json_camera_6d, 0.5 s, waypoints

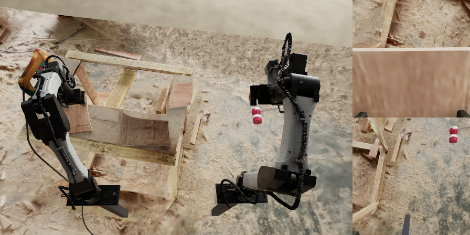R 320 -73 791, -1 2 100, 100 0 1, 94. L -485 -61 1046, -3 41 91, 99 -13 9, 76. Camera 1640, 1 -50 -87
{"right": {"position": [0.320, -0.073, 0.791], "rotation": [-0.003, -1.000, 0.020, 1.000, -0.003, 0.006], "gripper": 0.094}, "left": {"position": [-0.485, -0.061, 1.046], "rotation": [-0.151, -0.904, 0.400, 0.988, -0.126, 0.089], "gripper": 0.076}}

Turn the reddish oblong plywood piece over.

{"right": {"position": [0.320, -0.073, 0.791], "rotation": [-0.003, -1.000, 0.020, 1.000, -0.003, 0.006], "gripper": 0.094}, "left": {"position": [-0.493, -0.092, 1.054], "rotation": [-0.158, -0.909, 0.386, 0.987, -0.131, 0.096], "gripper": 0.075}}
